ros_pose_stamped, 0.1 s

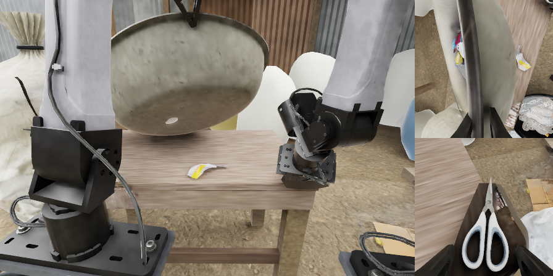R 328 -137 38, 75 -19 -63, -23 -97 1, 71. L 379 149 386, 41 -10 -91, -88 -29 -37, 17. Camera -181 24 299, 93 15 -35, 16 -99 0
right_pose: {position: {x: 0.3276, y: -0.1373, z: 0.0379}, orientation: {x: 0.897, y: -0.103, z: 0.426, w: 0.057}}
right_gripper: {position: 0.0714}
left_pose: {position: {x: 0.3794, y: 0.1492, z: 0.3859}, orientation: {x: -0.779, y: 0.589, z: -0.200, w: 0.085}}
left_gripper: {position: 0.0170}

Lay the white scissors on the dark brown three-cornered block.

right_pose: {position: {x: 0.3277, y: -0.1375, z: 0.0414}, orientation: {x: 0.897, y: -0.104, z: 0.426, w: 0.057}}
right_gripper: {position: 0.0715}
left_gripper: {position: 0.0011}
